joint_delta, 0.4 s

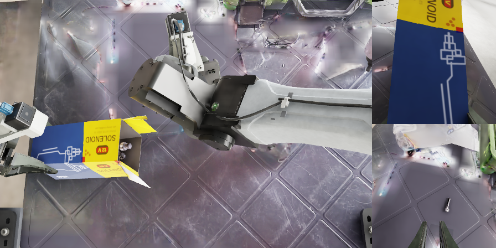R joints 67 118 75 -15 36 44, 277 12 63, 71 17 -68, 22 -97 -2, 18. L joints -10 87 27 -41 62 87, 124 218 56, -24 -85 -47, -96 14 25, 56. Camera 1 -3 710, 25 1 -97, -1 -100 -1

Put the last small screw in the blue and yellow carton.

R478537535467547554501 L500500500500500500496
